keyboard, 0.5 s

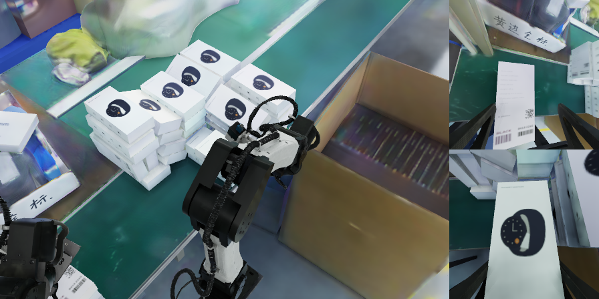R 39 814 597, -49 74 46, 68 -1 74, 79. L -341 729 310, -31 79 53, 52 -32 79, 94. Camera 912, 0 78 63, 100 1 0

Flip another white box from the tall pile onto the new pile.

R> a26 r43 s30 e2 j2 x10 L> d3 r8 w7 i7 e1 l5
